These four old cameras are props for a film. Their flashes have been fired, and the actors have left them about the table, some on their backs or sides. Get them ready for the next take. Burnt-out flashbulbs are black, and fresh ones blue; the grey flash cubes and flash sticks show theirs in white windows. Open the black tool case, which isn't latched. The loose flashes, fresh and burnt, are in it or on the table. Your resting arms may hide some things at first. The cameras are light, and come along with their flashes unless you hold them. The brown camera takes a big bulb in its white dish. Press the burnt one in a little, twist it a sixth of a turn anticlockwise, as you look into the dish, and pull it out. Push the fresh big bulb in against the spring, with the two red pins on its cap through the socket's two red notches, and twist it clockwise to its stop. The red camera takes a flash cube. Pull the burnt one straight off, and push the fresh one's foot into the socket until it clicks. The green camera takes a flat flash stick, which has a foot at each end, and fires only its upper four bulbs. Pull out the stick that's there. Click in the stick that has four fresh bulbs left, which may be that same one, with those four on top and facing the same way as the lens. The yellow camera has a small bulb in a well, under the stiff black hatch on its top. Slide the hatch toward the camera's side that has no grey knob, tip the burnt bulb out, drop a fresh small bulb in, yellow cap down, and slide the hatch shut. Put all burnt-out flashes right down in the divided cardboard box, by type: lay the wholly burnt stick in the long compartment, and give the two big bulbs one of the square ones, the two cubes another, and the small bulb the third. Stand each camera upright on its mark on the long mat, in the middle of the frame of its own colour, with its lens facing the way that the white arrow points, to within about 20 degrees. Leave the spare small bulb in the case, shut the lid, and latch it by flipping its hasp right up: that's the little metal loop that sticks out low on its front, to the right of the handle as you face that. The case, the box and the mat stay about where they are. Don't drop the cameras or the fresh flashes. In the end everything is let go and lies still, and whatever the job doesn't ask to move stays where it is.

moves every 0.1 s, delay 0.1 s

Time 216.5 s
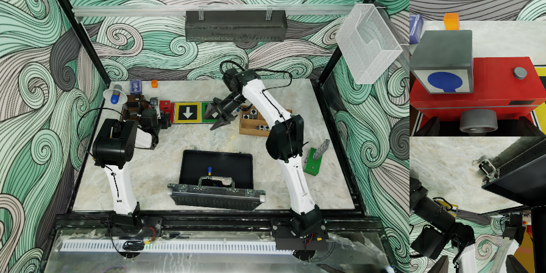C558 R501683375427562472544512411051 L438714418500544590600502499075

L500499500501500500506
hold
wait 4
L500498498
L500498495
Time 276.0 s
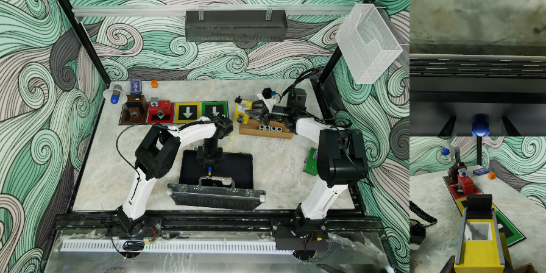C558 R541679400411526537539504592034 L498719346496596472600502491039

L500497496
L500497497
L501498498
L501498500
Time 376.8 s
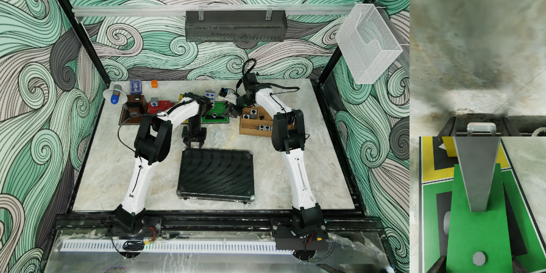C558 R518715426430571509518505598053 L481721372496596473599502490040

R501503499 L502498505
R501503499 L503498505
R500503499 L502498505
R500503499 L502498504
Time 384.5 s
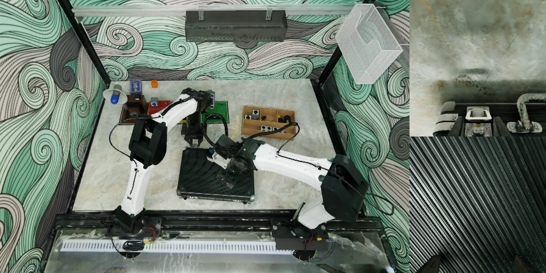C558 R519704337483598507559504581068 L482711371498598478600500490026

R513521489495501493500 L498501493496500501500
R513521489495501493500 L498501493497500501500
R512521489496501493500 L498502494497500501500
R513521489496501493500 L498502494497500501500
R513521489496501493500 L498502495497500501500
R512521489496501493500 L498502495497500501500
R513521489496501493500 L498503495
R513521489496501493500 L498503496
R513521489496501493500 L498503496
R513521489496501493500 L498503496
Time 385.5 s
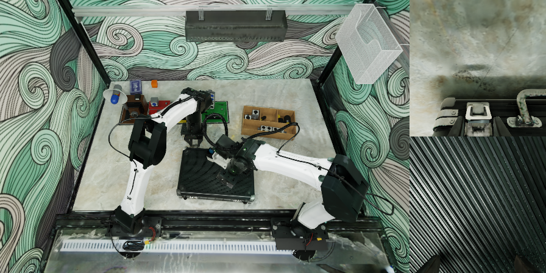C558 R519704337483598507559504581068 L482710370498597477600500491026

R512521489496501493500 L498503496
R513521489496501493500 L498503497
R513521489496501493500 L498504497
R513521489496501493500 L498504497
R512521489496501493500 L498504497
R513521489496501493500 L498504497
R513521489496501493500 L498504498
R512521489496501493500 L498504498
R513521489496501493500 L498504498
R512521489496501493500 L498505498
R513521489496501493500 L498505498
R512521489496501493500 L498505499
R512521489496501493500 L498505499
R513521489496501493500 L499503499499500501514
R513521489496501493500 L500502500500500500508
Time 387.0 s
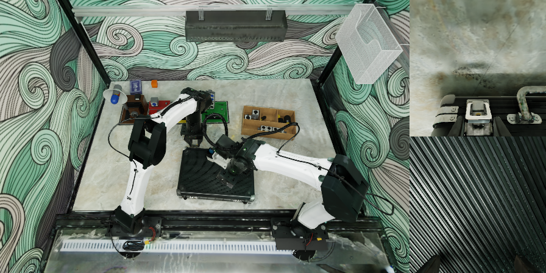C558 R519704337483598507559504581068 L482710369498597475600500491029

R513521489496501493500 L502503506
R513521489496501493500 L501503507
R513521490496501493500 L502503511502500500500
R513521490496501493500 L502504515
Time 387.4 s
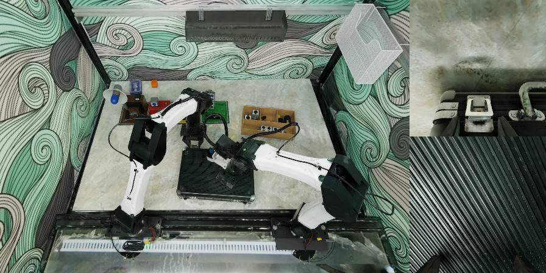C558 R519704336483598507559504581068 L482710368497596474600501490034

R513521490496501493500 L503505519
R513521489496501493500 L503509524
R513521489496501493500 L503512526504500500500
R513521489496501493500 L503512527506500499500
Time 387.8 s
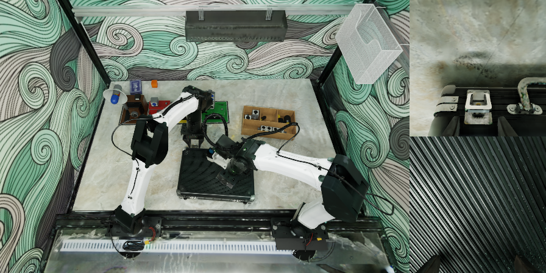C558 R519704336483598507559504581068 L482708367496595470600502491034

R513521489496501493500 L503511526507501498500
R513521490496501493500 L503510526508501498500
R513521489496501493500 L504510526509501497500
R513521489496501493500 L504511526509501498500
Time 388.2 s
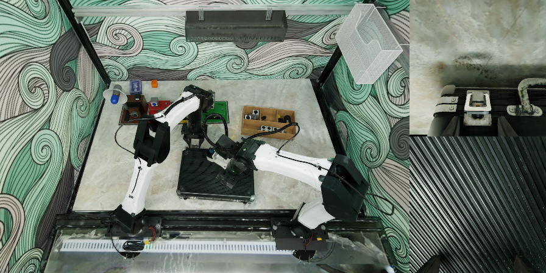C558 R519704336483598507559504581068 L482708367495595468600502490034

R513521489496501493500 L503512526509500498500
R513521490496501493500 L503511526509500497500
R513521490496501493500 L503511525509500497500
R513521489496501493500 L504508522508500497500
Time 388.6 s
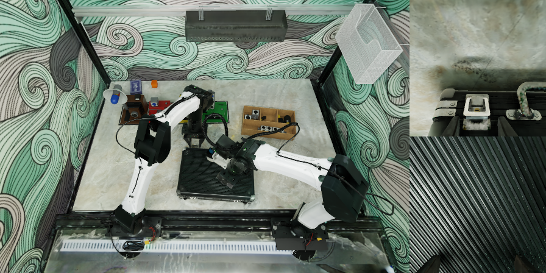C558 R519704336483598507559504580068 L482710369495595469600502491034

R513521490496501493500 L504505518507501498500
R513521490496501493500 L504503512505501499500
R513521489496501493500 L502501506503501500500
R513521489496501493500
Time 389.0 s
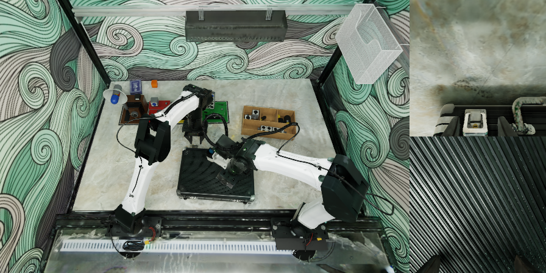C558 R519704336483598507559504580068 L483711373497596474600500490034

R513521489496501493500
R513521489496501493500
R513521490496501493500
R513521490496501493500
R513521489496501493500
R513521489496501493500
R513521489496501493500
R513521490496501493500
R513521490496501493500
R513521490496501493500
R513521489496501493500
R513521489496501493500
R513521490496501493500
R513521490496501493500 L498500499500499500481
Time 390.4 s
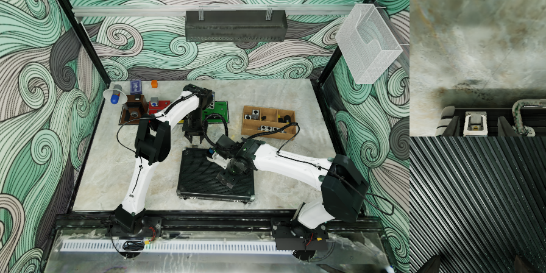C558 R519704336483598507559504580068 L483711374497597475600501490034

R513521489496501493500 L497500500500499500481
R513521489496501493500 L498501499500500500490
R513521489496501493500 L498501498
R513521490496501493500 L498501495
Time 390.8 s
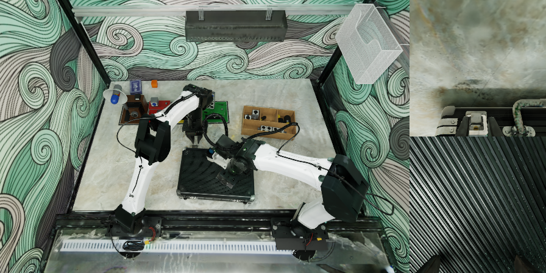C558 R519704336483598507559504580068 L483711374497597475600501490016

R513521490496501493500 L498500493
R513521490496501493500 L499498492
R513521489496501493500 L500492492
R513521489496501493500 L499489490502499498500
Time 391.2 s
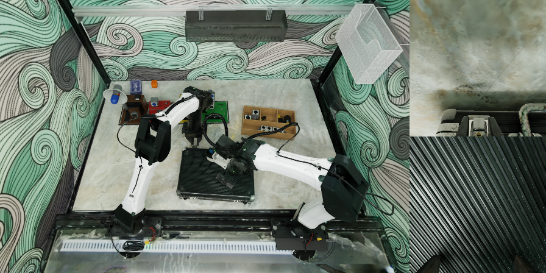C558 R519704336483598507559504580068 L482714373495596473599502490016

R513521490496501493500 L500486489503499498500
R513521490496501493500 L502486489503499497500
R513521489496501493500 L503487489503499498500
R513521490496501493500 L503488490503499498500
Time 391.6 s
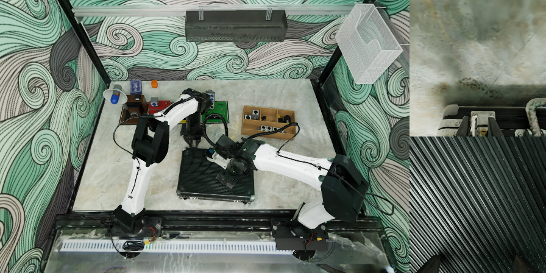C558 R519704336483598507559504580068 L481713370495596473599502490016

R513521490496501493500 L503489491502499498500
R513521490496501493500 L503489492
R513521490496501493500 L503489492
R513521490496501493500 L503489492
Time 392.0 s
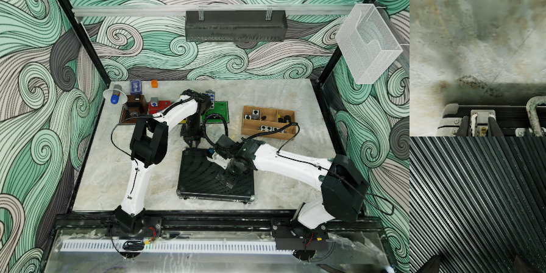C558 R519704336483598507559504580068 L481713370495597475599502489016

R513521490496501493500 L503489492
R513521489496501493500 L503489497
R513521489496501493500 L503488503
R513521489496501493500 L504487512
R513521490496501493500 L505487521
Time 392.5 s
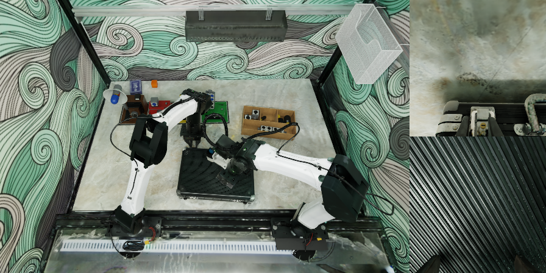C558 R519704336483598507559504580068 L481711370496597476599502490016

R513521490496501493500 L503494522
R513521489496501493500 L498501516496500501500
R513521490496501493500 L494505507495500502500
R513521490496501493500 L493505503496500501500
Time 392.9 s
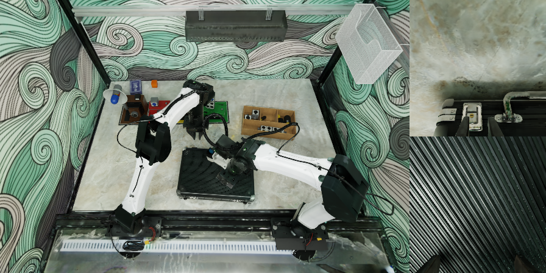C558 R519704336483598507559504580068 L485706377498598479600500490016

R513521490496501493500 L492506499496500501500
R513521490496501493500 L493507499496500501500
R513521490496501493500 L494507500497500501500
R513521490496501493500 L495507501
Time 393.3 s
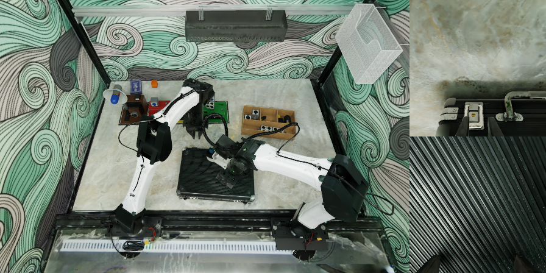C558 R519704336483598507559504580068 L484705377497597478600501490016

R513521490496501493500 L495507501
R513521489496501493500 L497506500
R513521490496501493500 L499503500
R513521490496501493500
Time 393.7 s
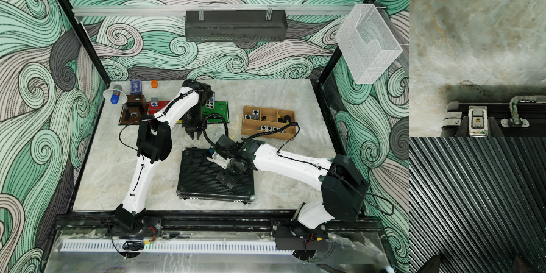C558 R519704336483598507559504580068 L483707377497597476600501491016

R513521490496501493500
R513521490496501493500 L500499499
R513521489496501493500 L500499498
R513521489496501493500 L499499498
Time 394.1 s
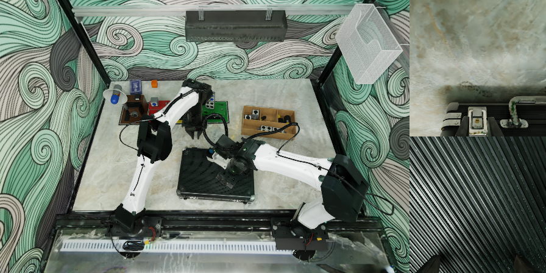C558 R519704336483598507559504580068 L483707378497597476600501490016

R513521490496501493500 L499500498
R513521490496501493500 L499500498
R513521490496501493500 L499500497
R513521490496501493500 L499500498
R513521490496501493500 L499500498
R513521490496501493500 L499500497
R513521490496501493500 L499500498
R513521490496501493500 L499500498
R513521490496501493500 L499500498
R513521490496501493500 L499500498
R513521489496501493500 L499500498
R510515492497501495500 L499490502505500500500
R506508495498500497500 L499481506512500499500
R506506495498500497500 L498471509519501498500
R507504494498500497500 L500458519527501494500
R507501494498500496500 L498455525533502492500
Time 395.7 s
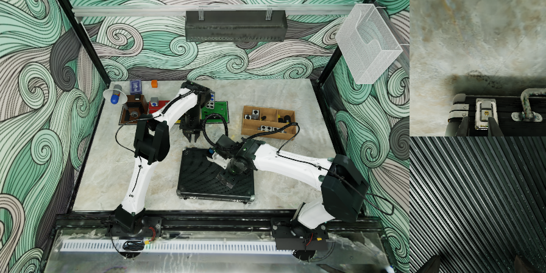C558 R519704336483598507559504580068 L480707373494596473599504490016

R508498494497500496500 L494460525535502491500
R507491494498500496500 L486467520534502492500
R507485494498500497500 L483469521535503492500
R504475499501501500500 L480466523537504491500
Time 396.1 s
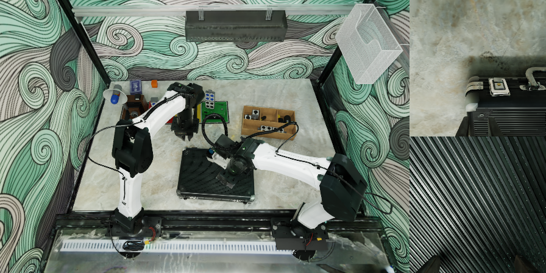C558 R521704336486599505559504580068 L473696369497600493599502487016

R497465507505502505500 L476464525539504491500
R502459515510505510500 L474461524540504491500
R511455520514509513500 L474459524540505491500
R527450526518514517500 L474457523540506491500
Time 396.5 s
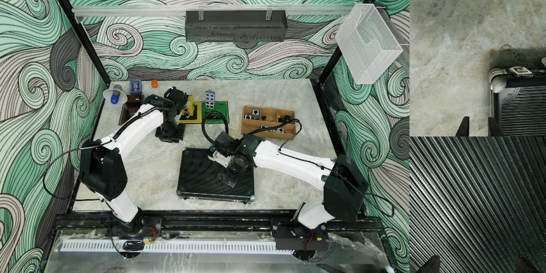C558 R522698336486599507561503580068 L462689364502599514599501484016

R539451528520518518500 L474456522541506492500
R546455529521520519500 L472455520541506492500
R544454532523520520500 L472453518541507492500
R542454533524519520500 L472452518540506492500
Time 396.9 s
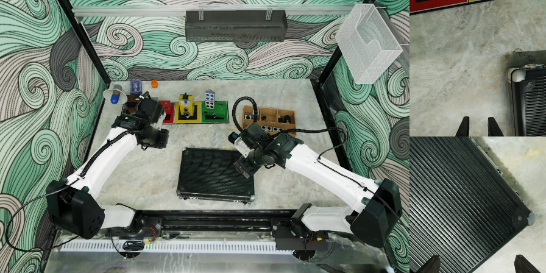C558 R537686343476594526574501567068 L449682360508592538598499481016

R541452534525519519500 L474452517539506493500
R537455532524517518500 L478456518535505495500
R535457529523515517500 L481459519531503497500
R529463524520512514500 L492464522525504498500
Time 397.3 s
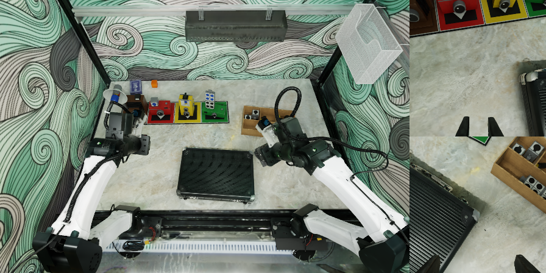C558 R555676351474583549588501547068 L437676356512581557598498481016

R524466520518510512500 L499468524521504499500
R510472514515504509500 L504471525519504499500
R501477509512501507500 L503472525518502499500
R495480506511498506500 L502472525518501499500
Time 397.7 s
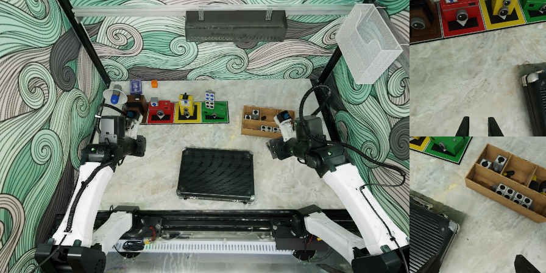C558 R564672355475576560594503535068 L436675356514579560598498479016

R494481505510498505500 L501472525518501499500
R495481505510498505500 L501474523517501499500
R496481505510499505500 L501476521515500499500
R496483505509499504500 L501480518513500500500
